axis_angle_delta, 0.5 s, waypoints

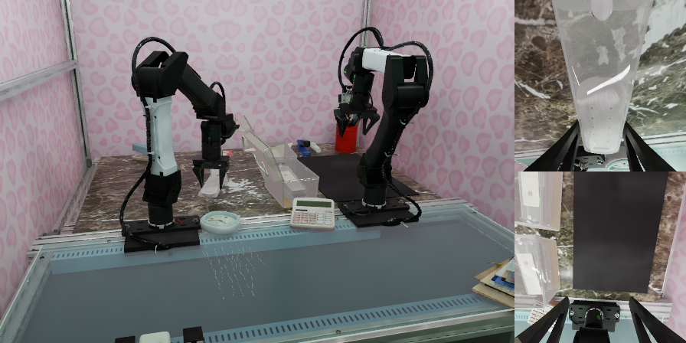R 189 -309 194, 23 2 -97, 7 -100 0, 80. L 182 148 52, -4 3 -100, -31 -95 -2, 54. Camera -1050 275 520, 92 -20 -32, -21 -98 0

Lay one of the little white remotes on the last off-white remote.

right position: 0.0 0.0 0.0; rotation: -0.72 -0.39 0.57 0.1; gripper: 8.0
left position: -2.3 -2.4 16.9; rotation: -0.44 -0.08 0.89 8.8; gripper: 1.4
